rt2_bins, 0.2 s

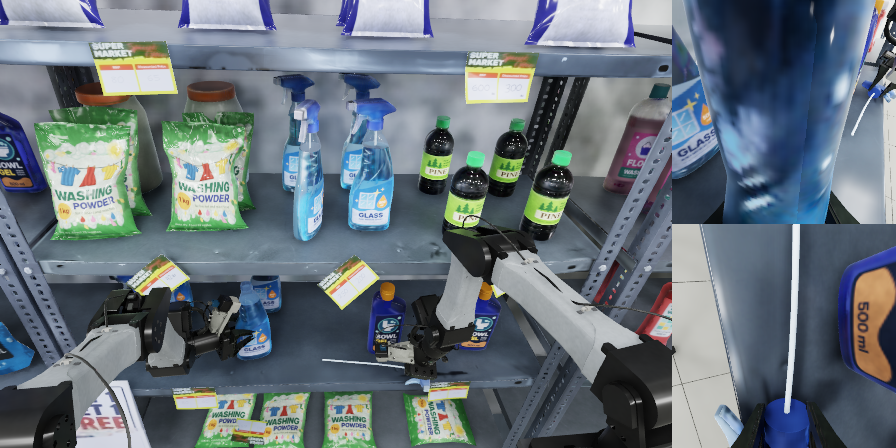R 427 -217 25, 34 19 -92, 94 -15 32, 29. L 517 178 97, 45 -87 -21, -88 -47 4, 46. Camera -200 58 873, 83 -10 -55, -10 -99 3

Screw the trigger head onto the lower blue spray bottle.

0 126 127 136 128 128 128 255 126 128 134 126 126 132 253
